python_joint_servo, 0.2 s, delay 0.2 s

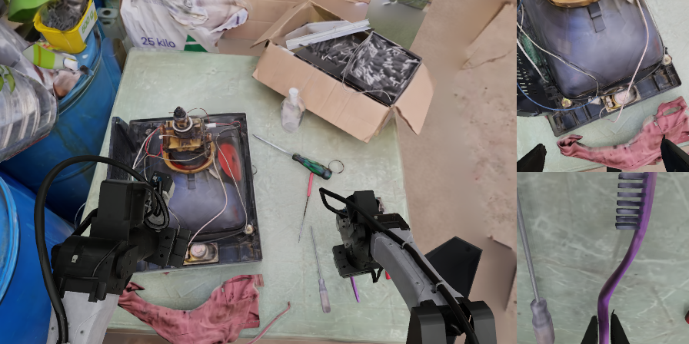R joints 7 94 56 -53 0 -6, 261 -196 45, -2 0 -100, 24 -97 0, 9. L joints -4 66 74 -70 4 9, 259 203 248, 46 -9 -88, -23 -97 -2, 91. Camera 33 20 931, 47 1 -88, 4 -100 1
right.servo_j([0.125, 1.647, 0.977, -0.927, 0.008, -0.111])
right.gripper.move(0.009)
left.servo_j([-0.068, 1.156, 1.286, -1.223, 0.065, 0.163])
left.gripper.move(0.091)

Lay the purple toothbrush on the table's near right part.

right.servo_j([0.109, 1.689, 0.897, -0.814, 0.008, -0.146])
right.gripper.move(0.000)
